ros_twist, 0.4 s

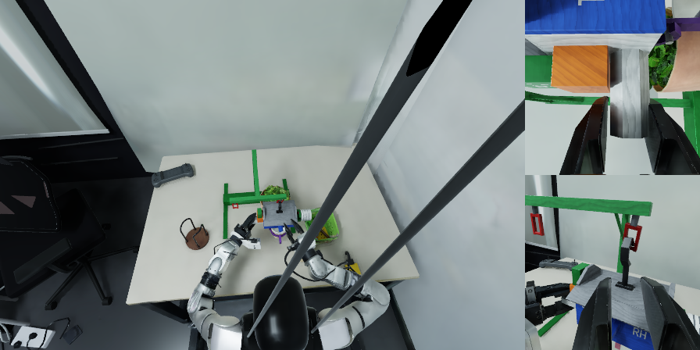R 308 -62 286, 90 42 12, 41 -91 8, 21. L 396 53 185, 79 -61 4, 2 -3 -100, 24. Camera -59 41 1023, 62 -3 -78, -6 -100 -1

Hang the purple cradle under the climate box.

right_twist: {linear: {x: 0.000, y: 0.000, z: 0.000}, angular: {x: 0.00, y: 0.00, z: 0.00}}
right_gripper: {position: 0.022}
left_twist: {linear: {x: -0.003, y: 0.000, z: -0.002}, angular: {x: 0.00, y: -0.01, z: 0.00}}
left_gripper: {position: 0.000}
